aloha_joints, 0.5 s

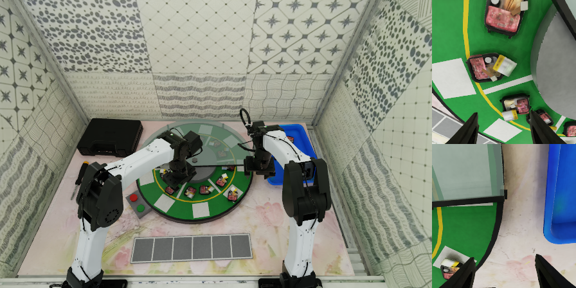R joints 10 115 93 -67 -1 11, 378 -234 76, -2 2 -100, -2 -100 -2, 66. L joints -37 123 107 -74 -1 -85, 334 55 84, -1 1 -100, 74 -67 -1, 57. Camera -110 -61 874, 63 -1 -77, -1 -100 1
[-0.652, 2.148, 1.865, -1.286, -0.013, -1.482, 0.62, 0.181, 2.013, 1.626, -1.174, -0.025, 0.201, 0.72]

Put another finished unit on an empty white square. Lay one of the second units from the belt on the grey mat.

[-0.652, 2.148, 1.865, -1.286, -0.013, -1.482, 0.62, -0.022, 2.052, 1.697, -1.137, -0.040, -0.268, 0.73]
